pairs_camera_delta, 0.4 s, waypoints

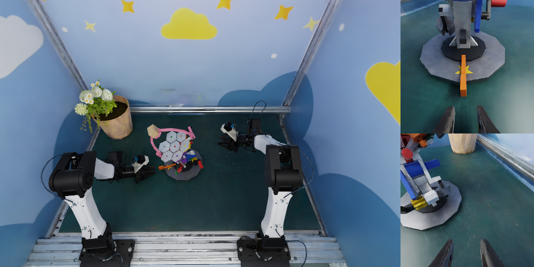R 105 37 962, -85 4 53, 35 -72 60, 30. L -239 184 959, 88 1 48, 33 72 -61, 28. Camera 889, 0 -63 -77

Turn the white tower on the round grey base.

R: grip=-1 | L: position x=-11 y=-7 z=-11 rotation rx=+1.2 ry=+1.7 rz=-0.6 grip=-1
